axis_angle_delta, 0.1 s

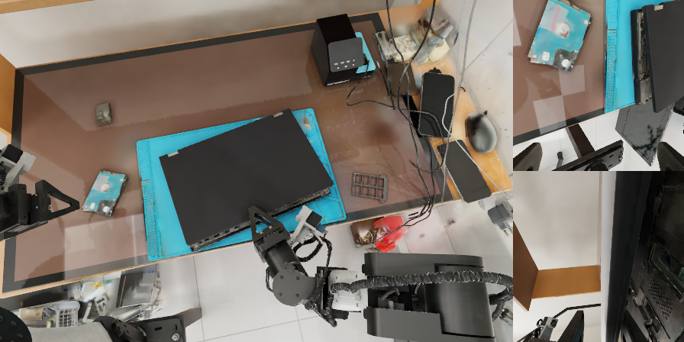R 215 29 76, 92 36 -15, -14 -5 -99, 29. L 251 391 165, 10 -49 -87, 5 -87 50, 93. Camera 76 46 750, 33 -5 -94, -14 -99 0

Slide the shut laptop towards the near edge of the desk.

right position: 0.4 0.3 -0.9; rotation: -0.95 -0.22 -0.23 1.7; gripper: 1.9
left gripper: 9.4
